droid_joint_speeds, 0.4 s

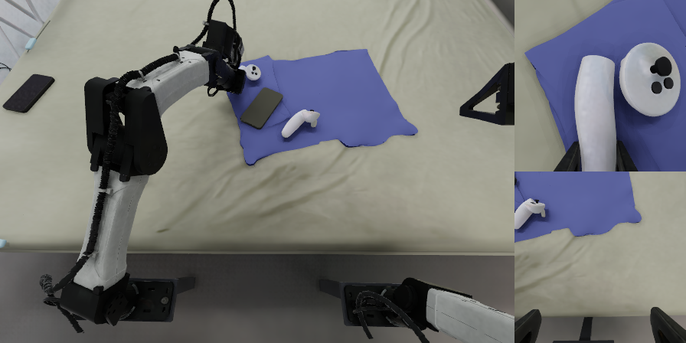R joints -13 79 100 -85 -6 -12, 278 -337 308, 45 0 -89, 1 -100 0, 93. L joints -18 151 131 -31 0 0, 620 87 32, 59 -19 -78, -31 -95 0, 30. Camera 72 7 531, 42 0 -91, 2 -100 0

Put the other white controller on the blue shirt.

[0.00, 0.00, 0.00, 0.00, 0.00, 0.00, 0.00, 0.00, -0.01, -0.03, 0.02, 0.01, 0.01, 0.36]
